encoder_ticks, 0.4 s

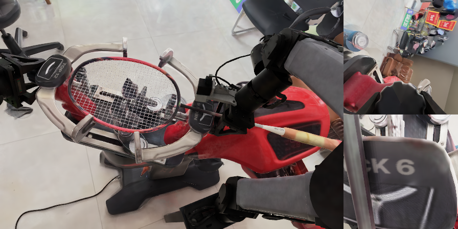R joints -29 82 57 -75 -16 -84, 193 -275 1027, -1 33 -94, 82 -54 -20, 58. L joints 2 110 56 19 51 -70, 450 116 1022, 53 -76 -38, 35 -22 91, 58. Camera 47 -6 1479, 39 -30 -87, -34 -92 17
1723,2976,2697,1200,1864,1087,58,2071,3302,2680,2267,2632,1248,58

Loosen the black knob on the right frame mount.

1735,2807,2587,1333,1886,1106,48,2061,3292,2778,1966,2575,1324,47
